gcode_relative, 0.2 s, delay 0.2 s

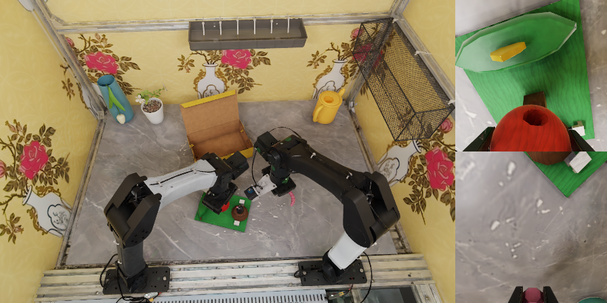R 250 -147 104, -2 -1 -100, 90 44 -2, 15. L 226 36 69, 0 -1 -100, 81 -59 1, 57. Camera -122 11 919, 55 0 -84, -3 -100 -2

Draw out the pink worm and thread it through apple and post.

T1 G91 G1 X0.0 Y0.0 Z0.0 A0.0 B0.0 C0.0 S0.0
T2 G91 G1 X-0.6 Y0.7 Z-0.2 A0.2 B0.1 C0.0 S47.2
